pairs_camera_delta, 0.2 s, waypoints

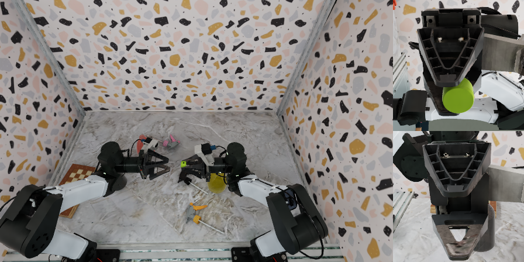R -42 124 743, -100 1 -2, -2 -75 66, 24. L -107 120 733, 100 1 1, 2 -64 -77, 56. Camera 874, 1 -65 -76

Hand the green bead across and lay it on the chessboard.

R: grip=-13 | L: position x=+46 y=-4 z=+5 rotation rx=-2.0 ry=-1.6 rz=-1.2 grip=-1
